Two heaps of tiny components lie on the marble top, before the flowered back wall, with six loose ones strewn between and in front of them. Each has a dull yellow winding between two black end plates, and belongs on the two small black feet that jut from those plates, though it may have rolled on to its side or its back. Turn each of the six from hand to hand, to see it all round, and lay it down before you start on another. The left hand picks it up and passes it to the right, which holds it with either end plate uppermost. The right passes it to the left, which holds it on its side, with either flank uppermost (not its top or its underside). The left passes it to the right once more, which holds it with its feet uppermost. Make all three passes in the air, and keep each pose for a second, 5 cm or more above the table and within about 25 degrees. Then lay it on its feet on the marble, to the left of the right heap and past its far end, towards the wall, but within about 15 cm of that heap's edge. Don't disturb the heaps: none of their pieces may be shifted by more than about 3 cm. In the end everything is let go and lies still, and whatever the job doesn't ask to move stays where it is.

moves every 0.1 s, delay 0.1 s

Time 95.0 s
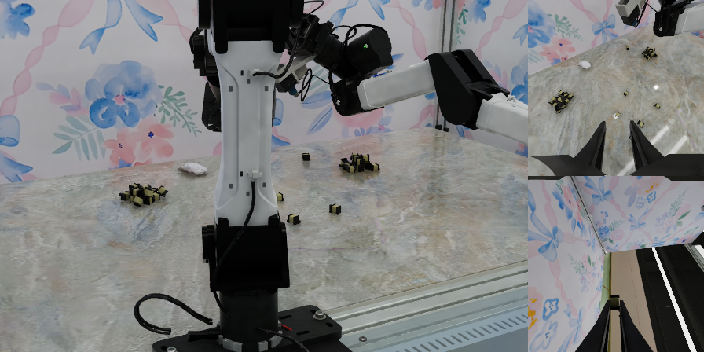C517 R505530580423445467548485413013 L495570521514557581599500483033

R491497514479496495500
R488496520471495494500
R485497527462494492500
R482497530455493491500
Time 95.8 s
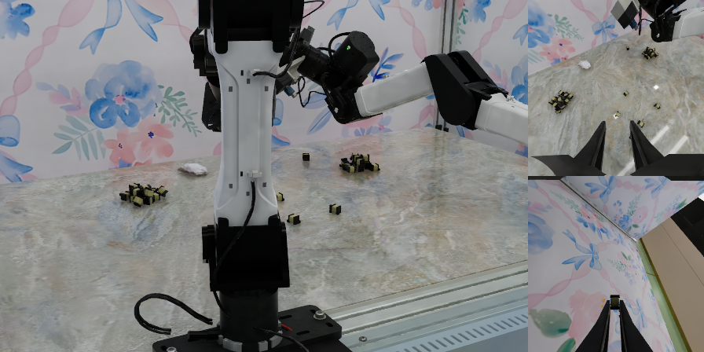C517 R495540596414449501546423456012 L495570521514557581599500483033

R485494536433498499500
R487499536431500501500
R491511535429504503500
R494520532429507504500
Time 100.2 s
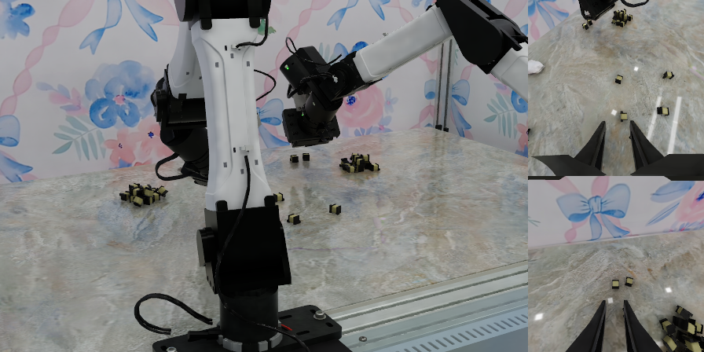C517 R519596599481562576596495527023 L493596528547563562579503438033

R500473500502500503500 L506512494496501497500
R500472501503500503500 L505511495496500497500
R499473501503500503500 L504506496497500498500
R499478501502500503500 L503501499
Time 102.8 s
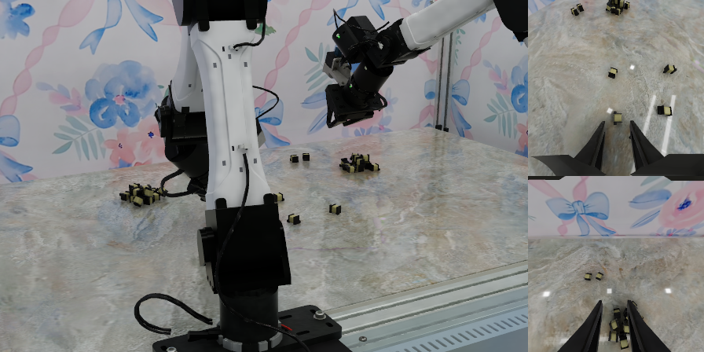C517 R543582604467569564588498548032 L496604528549564558578498437033

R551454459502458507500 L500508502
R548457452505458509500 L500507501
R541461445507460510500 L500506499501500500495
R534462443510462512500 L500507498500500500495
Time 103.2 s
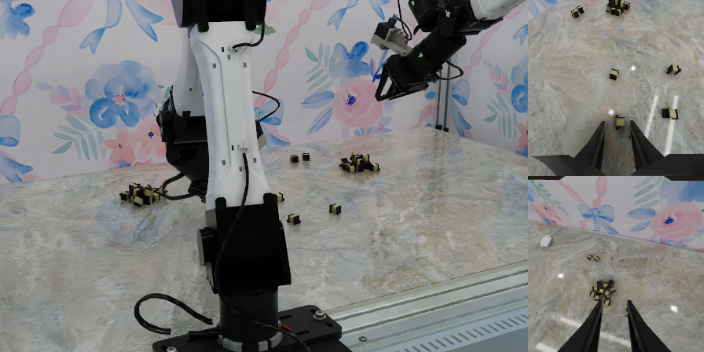C517 R564570595445566551570503572032 L496604529549563560578499437031

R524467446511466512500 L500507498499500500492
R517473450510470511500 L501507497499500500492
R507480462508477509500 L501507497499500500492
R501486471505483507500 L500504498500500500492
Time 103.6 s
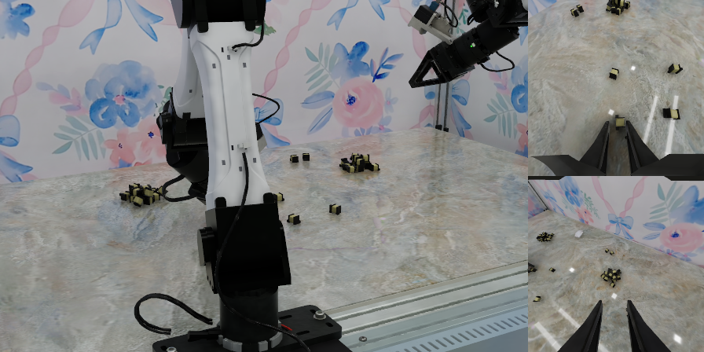C517 R573562584429556542551501586032 L496605528549564559578499437020

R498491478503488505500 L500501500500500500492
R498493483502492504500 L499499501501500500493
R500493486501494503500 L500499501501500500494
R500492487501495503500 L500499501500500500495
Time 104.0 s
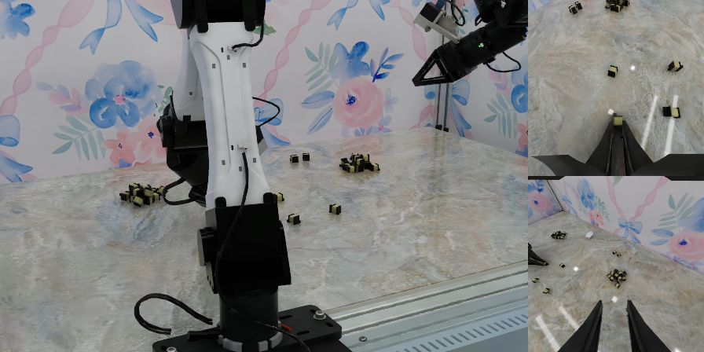C517 R573562582425554538545501589032 L496606528549563560578499437012

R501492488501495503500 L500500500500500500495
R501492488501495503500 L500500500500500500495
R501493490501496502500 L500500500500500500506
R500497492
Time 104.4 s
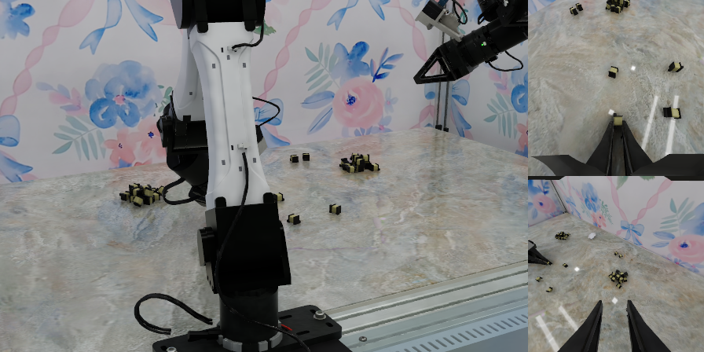C517 R573560580423552536543500590032 L496606529549563560578499437012

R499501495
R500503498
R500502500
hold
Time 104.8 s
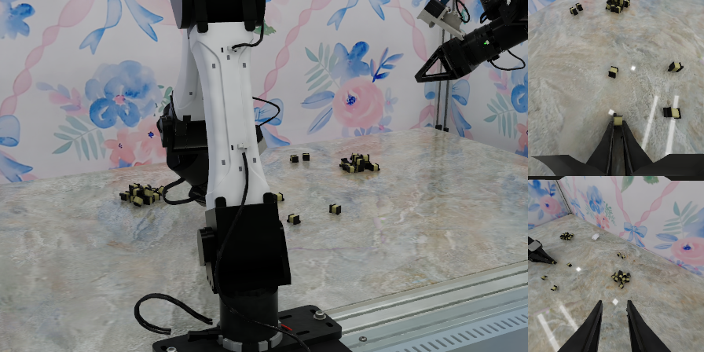C517 R573560578422552535541501591032 L496606529549563560578499437012

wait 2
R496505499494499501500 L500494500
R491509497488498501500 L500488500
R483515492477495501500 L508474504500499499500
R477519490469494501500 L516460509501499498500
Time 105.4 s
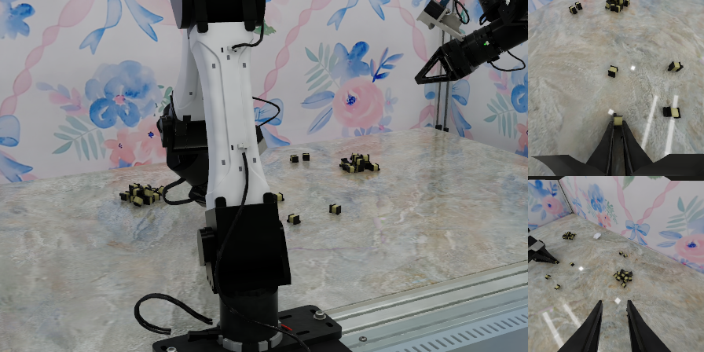C517 R572561578421554530540507591032 L496606528550564559578498437012

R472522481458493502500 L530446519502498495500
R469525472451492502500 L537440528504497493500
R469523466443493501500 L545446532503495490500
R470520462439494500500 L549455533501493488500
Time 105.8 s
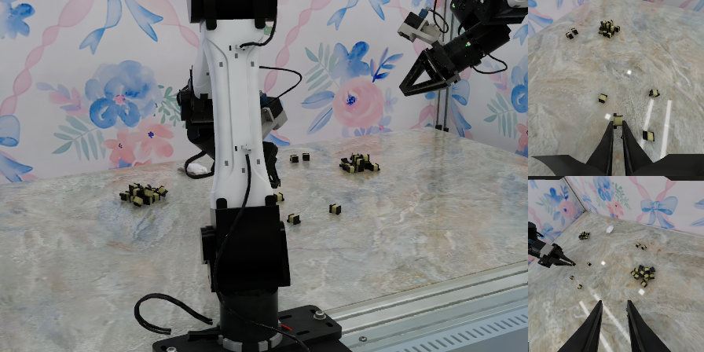C517 R563567575419559501533543584032 L510592534556559559575494435012

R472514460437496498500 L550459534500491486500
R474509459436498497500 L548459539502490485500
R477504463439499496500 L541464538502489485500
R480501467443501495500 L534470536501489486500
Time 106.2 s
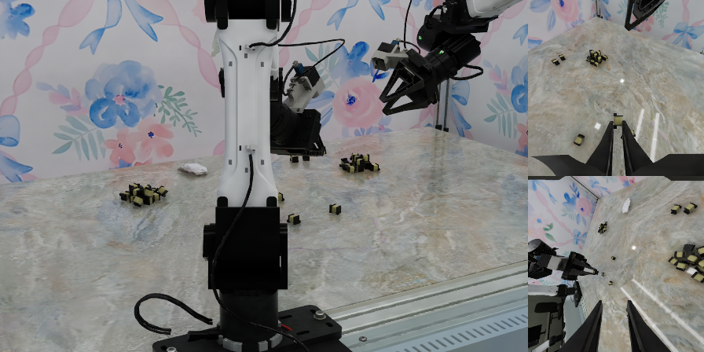C517 R553571568420551468531580551032 L529582543562551560575483437012

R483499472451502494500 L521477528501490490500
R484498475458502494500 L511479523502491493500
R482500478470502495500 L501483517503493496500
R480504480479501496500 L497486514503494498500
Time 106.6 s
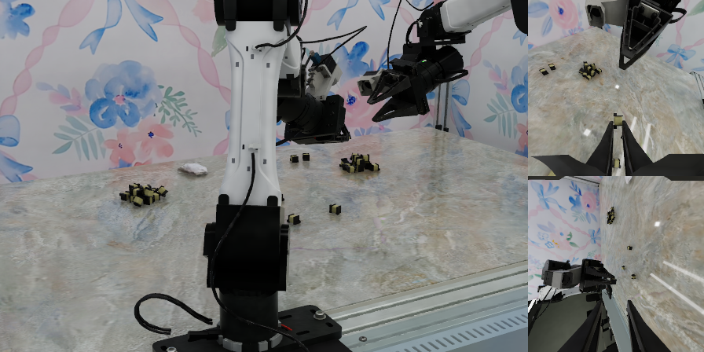C517 R549571563422540453534591521032 L536579547563547562577475441012

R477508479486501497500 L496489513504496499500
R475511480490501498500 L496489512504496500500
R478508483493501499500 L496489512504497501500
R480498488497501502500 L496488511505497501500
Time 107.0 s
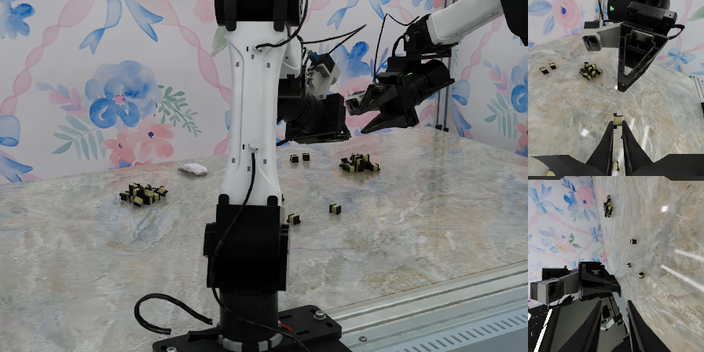C517 R542577555424537447539592507032 L536579548563546563577473443012

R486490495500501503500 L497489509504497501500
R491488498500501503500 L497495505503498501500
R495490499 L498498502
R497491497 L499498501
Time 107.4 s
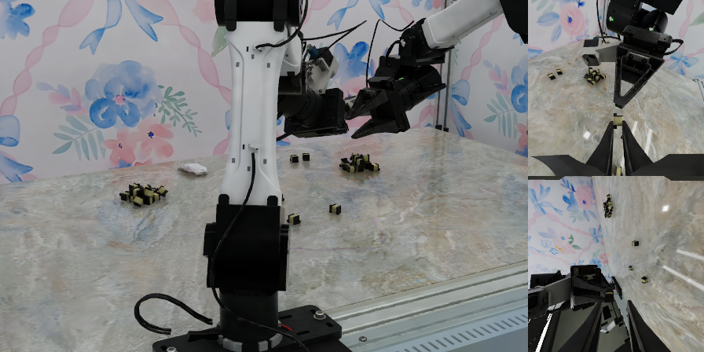C517 R539577555422536448538592508032 L535577550561545566579476444012

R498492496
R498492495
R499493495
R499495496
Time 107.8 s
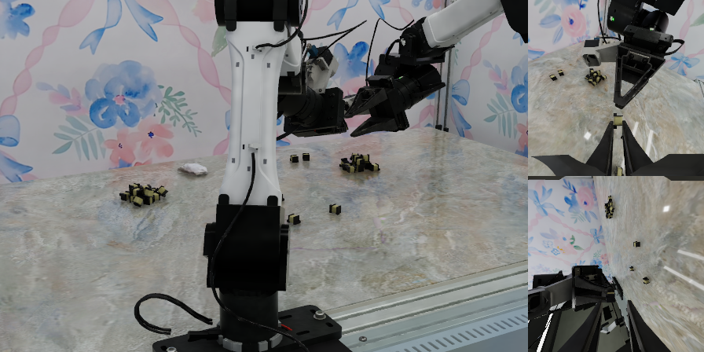C517 R539576555422535448537593507032 L535576550560545566579476444012

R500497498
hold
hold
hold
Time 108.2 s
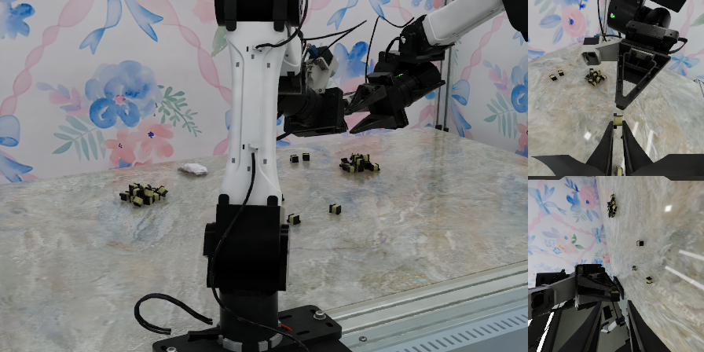C517 R538575554422535448536593507032 L535576550560545566579476444012

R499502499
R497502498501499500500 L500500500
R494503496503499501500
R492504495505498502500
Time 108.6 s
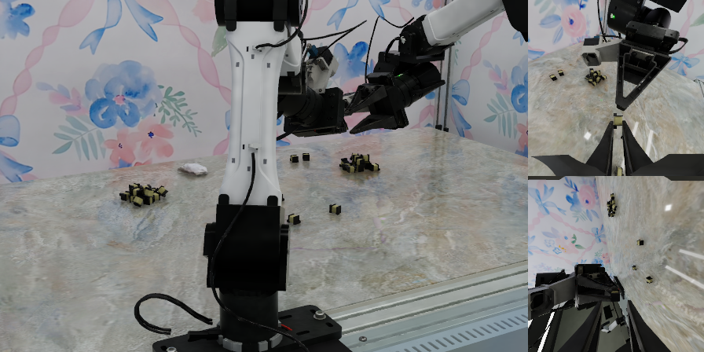C517 R538575553422534447537593507032 L535576550560545566579476444012

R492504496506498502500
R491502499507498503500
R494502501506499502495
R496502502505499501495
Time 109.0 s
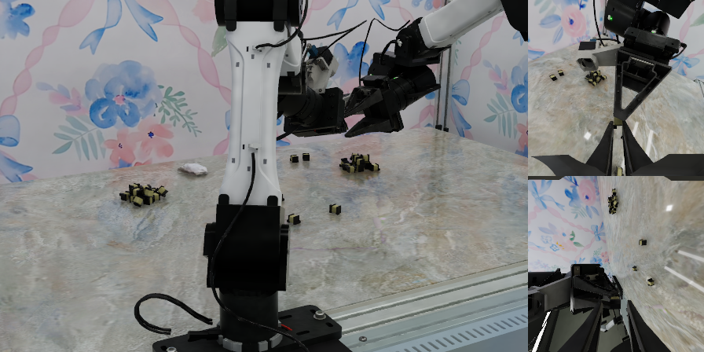C517 R536576551423534446534593511031 L535576550560545566579476444012

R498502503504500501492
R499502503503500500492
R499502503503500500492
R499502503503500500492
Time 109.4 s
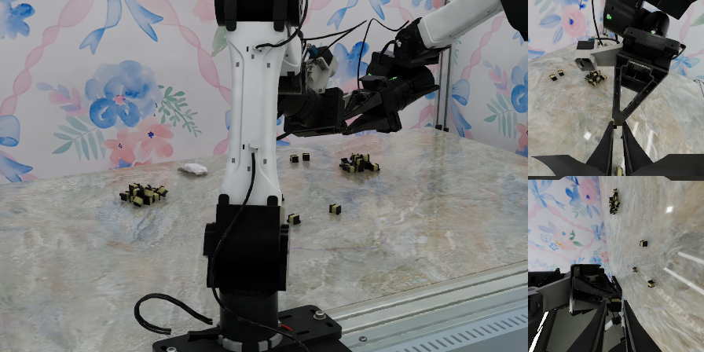C517 R535576551423534446534593511020 L535576550560545566579476444012

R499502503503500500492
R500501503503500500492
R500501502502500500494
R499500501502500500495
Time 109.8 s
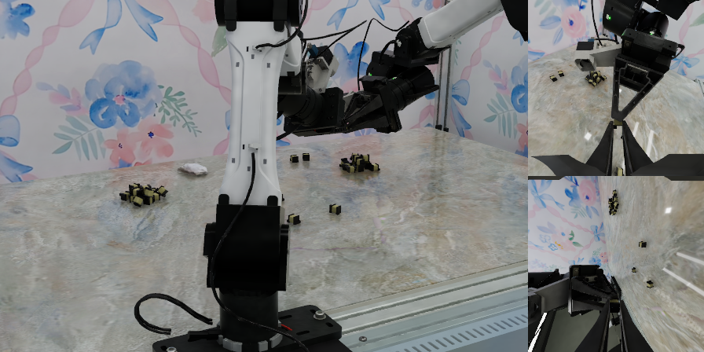C517 R535576552423535447534593512013 L535576550561544566579477443012

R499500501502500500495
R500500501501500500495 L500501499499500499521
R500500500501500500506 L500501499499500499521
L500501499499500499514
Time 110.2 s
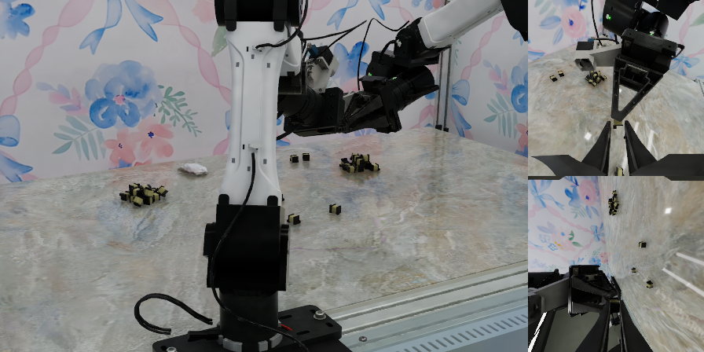C517 R535576552423535447534593513013 L535576550561544566579477443032

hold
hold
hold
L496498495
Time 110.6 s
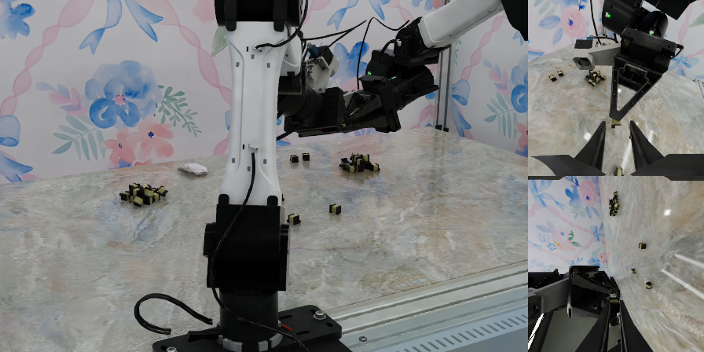C517 R535576552423536448534593514013 L535576550561544566579476443032

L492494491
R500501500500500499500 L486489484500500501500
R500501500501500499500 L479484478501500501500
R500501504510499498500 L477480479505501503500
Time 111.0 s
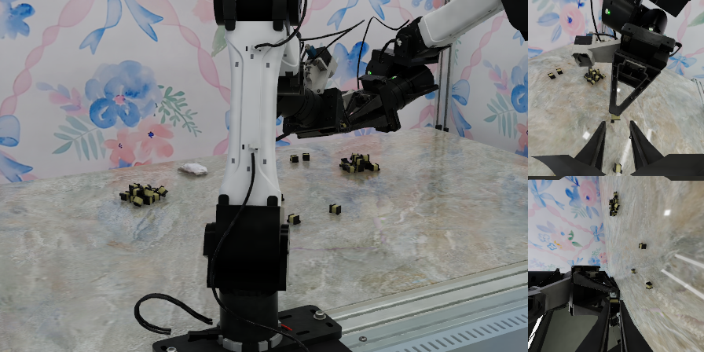C517 R535576552423536448534593514013 L533575547561544565579475444032

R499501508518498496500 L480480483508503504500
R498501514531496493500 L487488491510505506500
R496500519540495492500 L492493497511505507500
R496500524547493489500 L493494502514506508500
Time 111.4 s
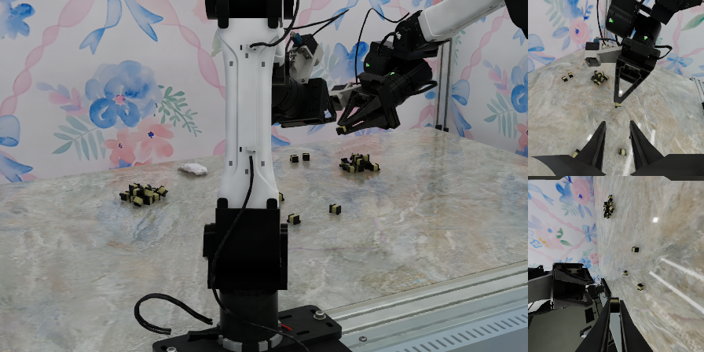C517 R535577554427551455538585535013 L527571545561541567578481441032

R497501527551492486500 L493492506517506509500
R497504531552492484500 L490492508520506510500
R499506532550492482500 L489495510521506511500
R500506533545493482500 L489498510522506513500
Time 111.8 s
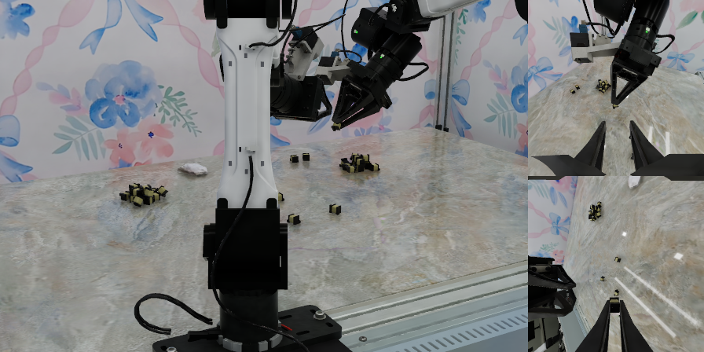C517 R533577558440577478542554573013 L525566547562533571576498435032

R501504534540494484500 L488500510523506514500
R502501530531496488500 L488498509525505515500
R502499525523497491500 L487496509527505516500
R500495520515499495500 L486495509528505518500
